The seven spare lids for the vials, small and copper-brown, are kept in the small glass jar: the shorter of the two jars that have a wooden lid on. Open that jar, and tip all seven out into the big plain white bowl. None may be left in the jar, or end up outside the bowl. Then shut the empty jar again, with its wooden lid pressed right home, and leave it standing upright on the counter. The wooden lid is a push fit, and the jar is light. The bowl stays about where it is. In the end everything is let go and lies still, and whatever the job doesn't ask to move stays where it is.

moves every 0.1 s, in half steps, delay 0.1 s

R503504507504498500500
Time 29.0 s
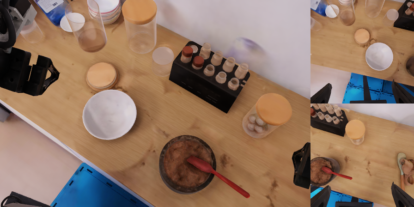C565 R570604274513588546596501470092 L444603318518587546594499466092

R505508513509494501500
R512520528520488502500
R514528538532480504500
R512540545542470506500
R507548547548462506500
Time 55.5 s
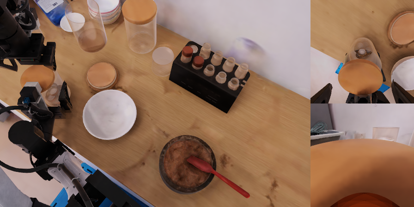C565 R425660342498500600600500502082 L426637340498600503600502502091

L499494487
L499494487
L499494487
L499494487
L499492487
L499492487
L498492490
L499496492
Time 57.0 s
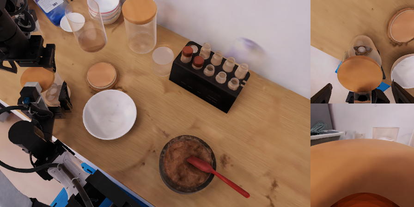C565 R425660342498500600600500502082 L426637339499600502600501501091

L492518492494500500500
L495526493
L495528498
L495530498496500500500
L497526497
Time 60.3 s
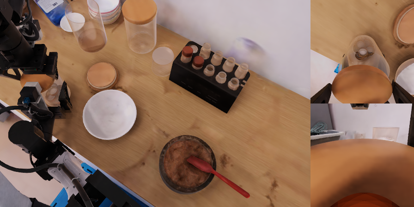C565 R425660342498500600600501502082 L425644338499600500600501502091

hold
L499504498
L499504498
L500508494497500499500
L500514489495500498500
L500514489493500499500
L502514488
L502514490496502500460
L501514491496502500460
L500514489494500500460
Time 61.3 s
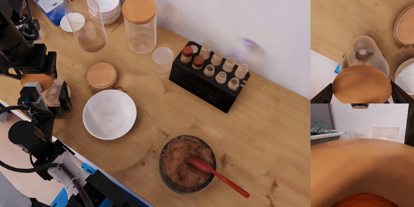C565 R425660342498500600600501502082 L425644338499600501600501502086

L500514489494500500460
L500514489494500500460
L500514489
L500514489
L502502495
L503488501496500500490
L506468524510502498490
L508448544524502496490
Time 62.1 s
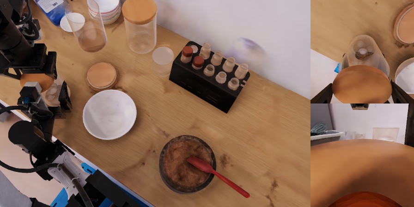C565 R425660342498500600600501502082 L425644338499600499600501502086

R500504500 L510428565541502494490
R499512498 L515412583552502493490
R499516498 L513404592559502495490
R491518489 L509392603566502496490
R480524478 L500394598562500498490
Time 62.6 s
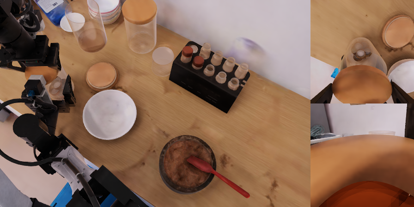C565 R429657347500499600600501500082 L429640343505600507600495501086

R471524467 L489392593562498502490
R464528461495496498490 L484396585556498505490
R460530456495496498490 L480400580555498507490
R459530454495496498490 L479400578555498507490
R458532452495496498490 L478402577553498508490
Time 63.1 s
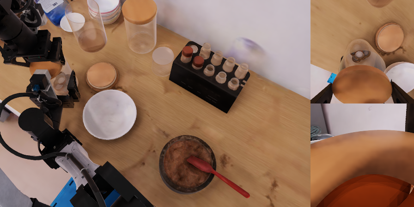C565 R431656350501498600600501499082 L431639345509599511600491500086

R457532451495496498490 L478402577553498508490
R455532450495494498490 L475404575552498511490
R455532450495494498490 L475404574552498511490
R455530450496494500490 L475406569550496509490
R472524469 L483450507516498506490
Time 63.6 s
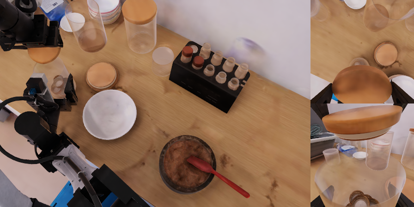C565 R427657346499499600600501501082 L430631355508595530600492499086

R495524489 L486474504508498503490
R510524502 L488478503506498504490
R510522504 L488478503506498504490
R510522504 L488480503506498504490
R510522504 L490480502505498502490
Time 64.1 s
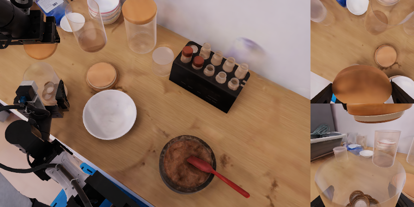C565 R423657342496500600600501504082 L429629356506594533600493499086

R510522504 L490482502505498502490
R510522504 L490482502505500502490
R510520504 L490482502505500502490
R510520502 L490482502505498502490
R508518503 L490482502505498502490
R505516502 L490482502505500502490
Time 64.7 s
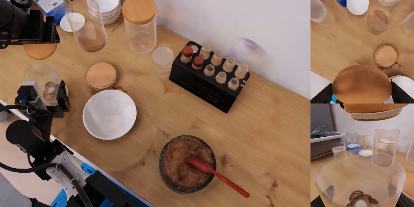C565 R424658342497500600600501503082 L429629355506594533600494499086

R503514503 L490482502505500502490
R503514503 L490482502505498502490
R503514503 L490482502505498502490
R503514503 L490482502505500502490
R503514503 L490482502505500502490
R499494498495498504490 L490482502505498502490
R496472495492494508490 L490482502505498502490
R503458486482490519490 L490482502505498502490
R508440477472484527490 L490482502505500502490
R515432463466482538490 L490482502505500502490
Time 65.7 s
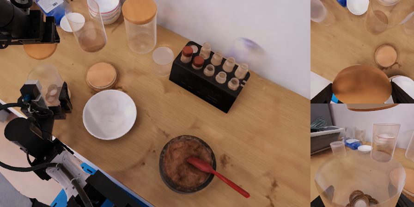C565 R426659341496509599600501504082 L429628356506594533600494499086

R516426454465482545490 L492482501
R520424444463484550490 L492484501
R521420437462486553490 L492484501
R526420433462490555490 L492486501
R530422431462492553490 L494486500
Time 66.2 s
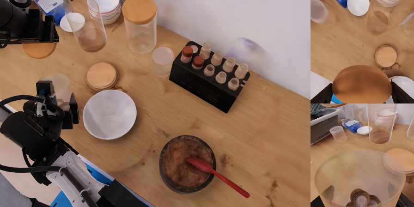C565 R433656330486539591598518508082 L429628356506594533600494500086

R535432429461494551490 L494486500
R537442428459496548490 L494486500
R538450430458498546490 L494486500
R538456430458500544490 L494486500
R533460434458502544490 L494486500
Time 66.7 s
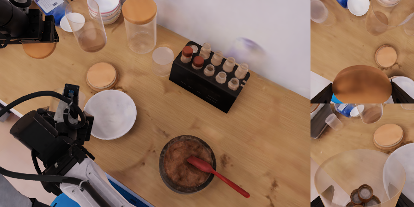C565 R444651316476560576592539498082 L429628356506594533600494500086

R531464439458504544490 L494488500
R527466445459504541490 L496490500
R525470451459506541490 L496490500
R519468457459508541490 L497490499
R513470464459508541490 L497492499
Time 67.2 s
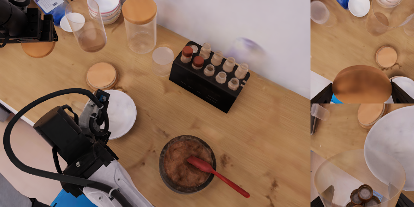C565 R454650307467575558582553478082 L428627356506594534600494500086

R505470472461508540490 L497492499
R498468479461508540490 L499492498
R493464488462504540490 L497492499
R488454497468502542490 L499492498
R481444506470498543490 L499492498
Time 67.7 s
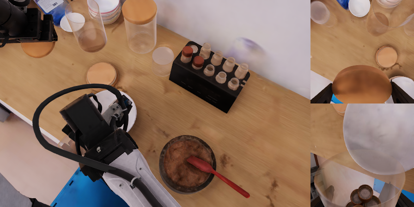C565 R459652303458582539568557454082 L428627356506594534600494500086

R479448507470496541490 L499492498
R479458507467494540490 L499492498
R481470506464492539490 L499492498
R483476505464492537490 L499492498
R483472505464492539490 L500492500
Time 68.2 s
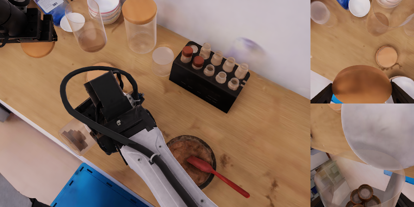C565 R461648307443579525554558439082 L428627356506594534600494499086

R483466505464492539490 L500496500
R483462505465490541490
R483462507465490541490
R485464506466490543490
R484466504472492538490
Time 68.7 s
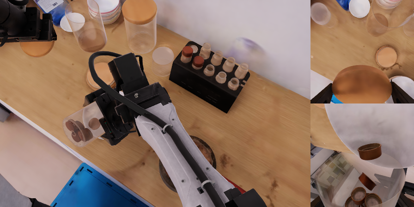C565 R463648310431572508543550425082 L428626356505594535600494499086

R483466501477492533490
R481466495485492526490
R480466493491492521490
R482470493496492517490
R483472496497492514490
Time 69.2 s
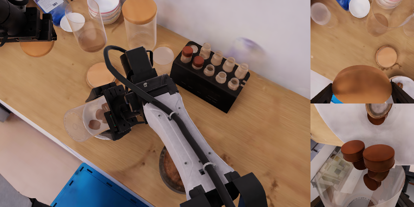C565 R463647311423564500538546419082 L428626356505594535600495499086

R485474495498492512490
R486476497498494512490
R486478497500494511490
R486478497500494511490
R486478497500494511490
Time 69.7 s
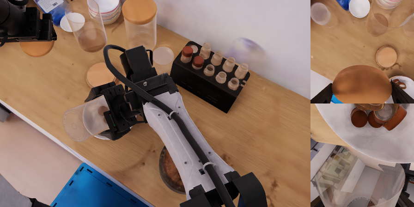C565 R463646311423563499538545419082 L428626356505594535600495499086

R486478497500494511490
R486478497500494511490
R488480497500494511490
R490486498499494509490
R495494498
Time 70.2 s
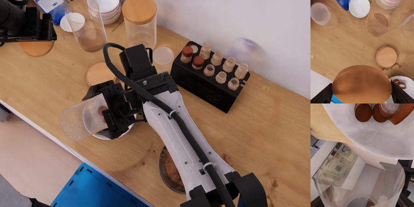C565 R462644311421561498537547420082 L428626356505594535600495499086

R497498499
hold
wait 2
R498498494507498495490
R495498493513500490490
R489498485530500479490
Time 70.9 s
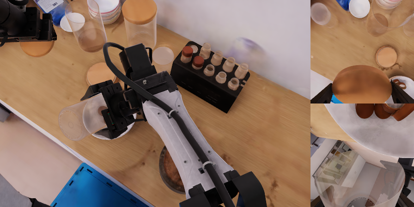C565 R461644311420560497537547420082 L428626356505594535600495499086

R485494476545500468490
R482492458556498459490
R482486458563498454490
R492492466567502452490
R503502475568506450490
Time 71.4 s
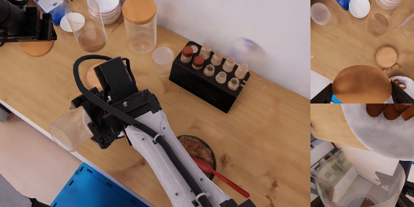C565 R456644306431571513549559436082 L428626356505594535600495499086

R509508481567506448490
R513506486569506447490
R510504502571502446490
R506504515571500446490
R492494538574500449490
